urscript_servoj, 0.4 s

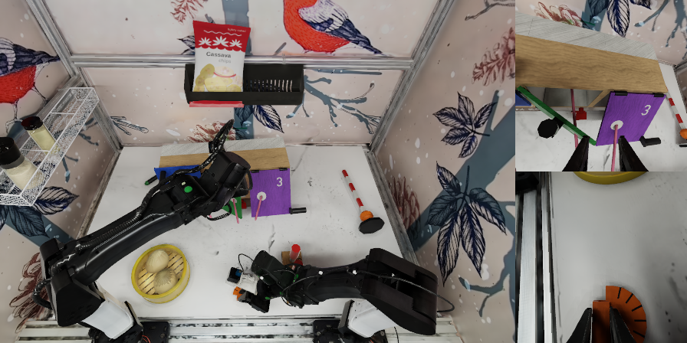R joints 63 83 24 9 -16 -7, 101 -3 25, 2 66 -75, 97 -19 -15, 15. L joints -50 91 91 -43 -27 -48, 339 19 294, 76 -18 -62, 3 -95 31, 25. Camera -116 -31 883, 63 -2 -77, -1 -100 2
servoj([1.0980, 1.4532, 0.4133, 0.1540, -0.2863, -0.1197]) # right
rq_move(212) # right
servoj([-0.8801, 1.5913, 1.5881, -0.7526, -0.4780, -0.8350]) # left
rq_move(184) # left

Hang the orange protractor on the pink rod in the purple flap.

servoj([1.0998, 1.3366, 0.4674, -0.0080, -0.2680, -0.0776]) # right
rq_move(255) # right
rq_move(180) # left
